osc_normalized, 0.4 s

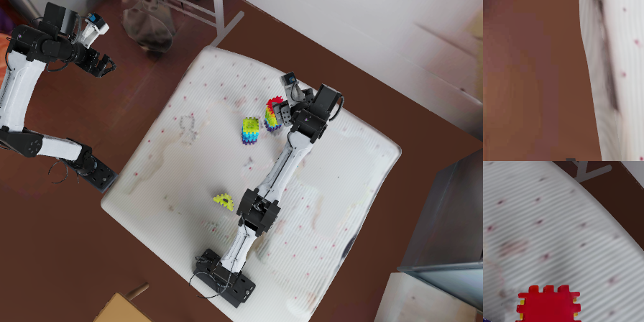R 520 -158 259, 39 68 -63, 88 -46 5, 81. L 274 352 315, 48 0 -88, 0 -100 0, 94. Camera 30 -353 1234, 25 18 -95, 60 -80 0

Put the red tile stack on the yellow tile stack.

[-0.001, 0.005, 0.011, 0.000, 0.002, -0.001, -0.72, 0.000, 0.000, 0.000, 0.000, 0.000, 0.000, -1.00]
